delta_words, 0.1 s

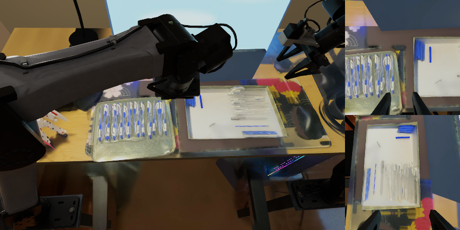R 347 419 423, -54 84 -3, -4 1 100, 68. L 26 430 334, 1 90 44, 100 -3 4, 32. Camera 595, 3 86 51, 100 -4 0

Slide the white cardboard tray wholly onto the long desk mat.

R right 0 tipaway 0 open 1 L left 11 down 4 near 14 tipnear 1 ccw 1 tipleft 2 open 1
